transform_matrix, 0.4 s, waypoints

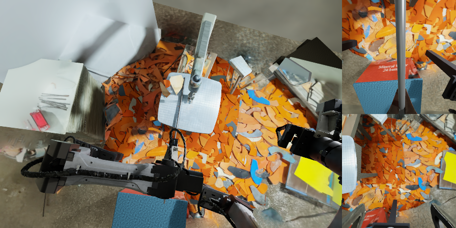R 279 -350 200, 46 1 -89, 2 -100 0, 93. L 66 -45 -4, 7 -3 -100, 16 -99 4, 4. Camera 109 -34 655, 25 8 -97, 32 -95 0
right matrix: 0.889 0.020 0.458 0.279 0.016 -1.000 0.013 -0.350 0.459 -0.004 -0.889 0.200; gripper: 0.093
left matrix: 0.984 0.163 0.066 0.066 0.166 -0.986 -0.028 -0.045 0.061 0.038 -0.997 -0.004; gripper: 0.004

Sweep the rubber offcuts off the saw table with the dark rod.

right matrix: 0.888 0.021 0.459 0.279 0.016 -1.000 0.013 -0.350 0.459 -0.004 -0.889 0.201
left matrix: 0.965 0.258 0.055 0.026 0.257 -0.966 0.017 0.030 0.057 -0.002 -0.998 -0.001; gripper: 0.000
